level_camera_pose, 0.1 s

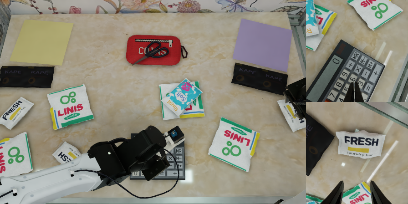R 412 764 340, 2 99 11, 40 9 -91, 42. L 22 773 200, 50 81 29, 51 -1 -86, 0. Camera 864, -1 91 42, 100 1 0
R603691335502599511540509409042 L505693300550581529551499414000

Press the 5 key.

R603691335502599511540509409043 L499696303547583531556500417000
